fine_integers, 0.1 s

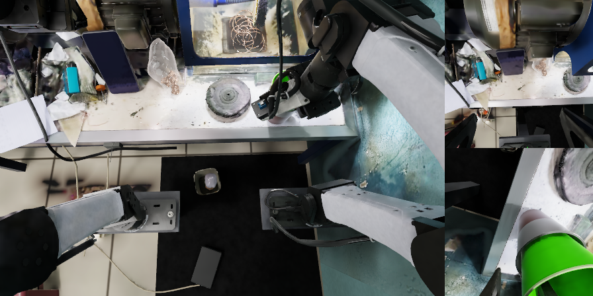R 216 -166 515, 8 2 -100, 93 36 8, 33. L 274 249 697, 47 -2 -88, -2 -100 2, 91. Camera -8 1 975, 28 -1 -96, -3 -100 0
21582,-16572,51460,17471,25501,968,3318,27415,24905,69715,30292,-186,7499,9135

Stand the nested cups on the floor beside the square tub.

22939,-16278,51526,17881,26104,-646,3352,27421,24907,69725,30290,-186,7511,9180
